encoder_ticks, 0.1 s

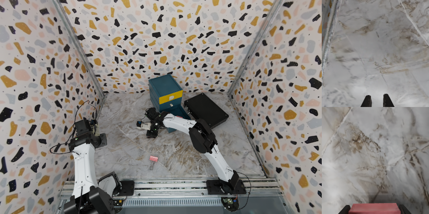R joints 49 137 110 -43 -16 -29, 323 135 43, 3 44 -90, 99 -15 -4, 48. L joints 27 57 48 -56 5 11, 214 398 163, 44 12 -89, 26 -97 0, 11. Camera -123 51 877, 64 0 -77, -1 -100 -1
2603,3603,3302,1562,1868,1720,48,2350,2691,2598,1416,2102,2168,11

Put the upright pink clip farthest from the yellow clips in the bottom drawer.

2555,3553,3422,1336,1888,1711,32,2350,2691,2598,1416,2102,2168,10
